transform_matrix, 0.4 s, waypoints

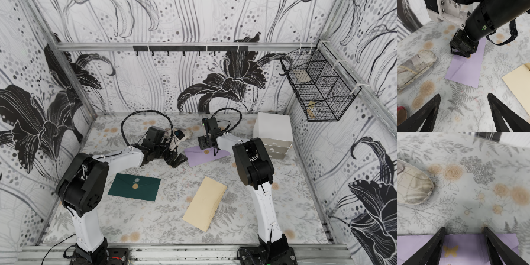R 532 -102 17, 58 18 -80, 30 -95 0, 68. L 408 31 90, 40 -61 -68, -82 -57 3, 80. Camera -126 -56 878, 64 0 -77, -1 -100 0
right matrix: 0.758 0.299 0.579 0.532 0.241 -0.954 0.178 -0.102 0.606 0.004 -0.796 0.017; gripper: 0.068
left matrix: 0.410 -0.819 0.402 0.408 -0.545 -0.574 -0.612 0.031 0.731 0.032 -0.681 0.090; gripper: 0.080

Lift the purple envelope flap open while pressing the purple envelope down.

right matrix: 0.800 0.297 0.521 0.495 0.249 -0.955 0.163 -0.102 0.546 -0.001 -0.838 0.008
left matrix: 0.410 -0.819 0.402 0.408 -0.544 -0.573 -0.612 0.030 0.732 0.032 -0.681 0.090; gripper: 0.081
